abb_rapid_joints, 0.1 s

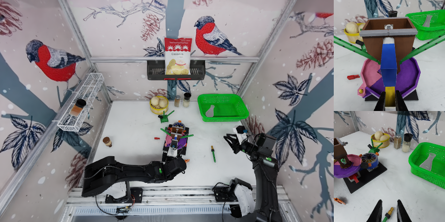R joints -27 43 38 -35 -55 -34, 248 -276 228, 76 52 -38, 57 -82 1, 21. L joints -75 81 38 5 -56 -32, 220 23 150, 91 -21 -35, -23 -97 -2, 13. Camera -127 74 901, 65 -1 -76, -1 -100 1
T_ROB_R: MoveAbsJ [-26.8,42.8,38.4,-34.8,-54.5,-34.2], vmax, fine, tool0;
T_ROB_R: g_MoveTo 20.8;
T_ROB_L: MoveAbsJ [-75.0,81.1,37.6,4.8,-55.8,-32.2], vmax, fine, tool0;
T_ROB_L: g_MoveTo 12.6;

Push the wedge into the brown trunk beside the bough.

T_ROB_R: g_MoveTo 19.8;
T_ROB_L: MoveAbsJ [-73.6,82.1,36.5,10.3,-55.1,-30.0], vmax, fine, tool0;
T_ROB_L: g_MoveTo 0.0;
